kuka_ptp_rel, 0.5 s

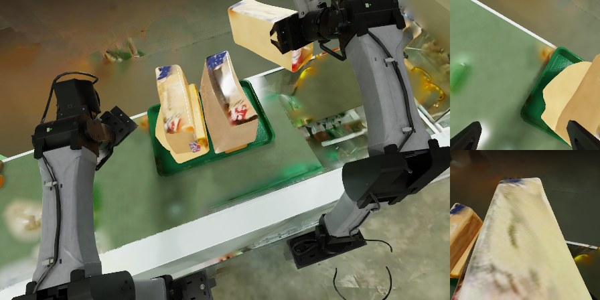R joints -12 99 117 -57 -22 -13, 464 -256 355, 77 24 -59, 24 -97 -7, 75. L joints -3 91 96 -63 -9 -33, 395 235 248, 52 15 -84, 48 -86 15, 92. Camera 3 2 770, 44 -5 -90, -30 -95 -9

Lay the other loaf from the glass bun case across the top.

R: PTP_REL {A1 0.72, A2 11.57, A3 11.05, A4 -15.41, A5 -26.65, A6 -24.09}
R: GRIP(36.1)
